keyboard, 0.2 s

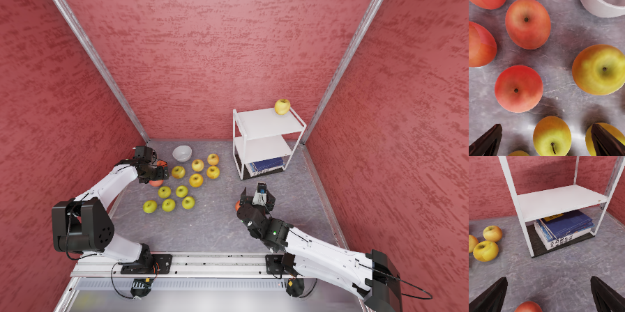R 102 602 299, 9 29 95, 99 5 -11, 91. L -400 689 425, -8 92 38, 98 1 18, 90. Camera 799, 1 77 64, 100 -1 0

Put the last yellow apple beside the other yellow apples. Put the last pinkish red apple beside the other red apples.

R> d9 r19 w12 l1 L> d18 s9 e3
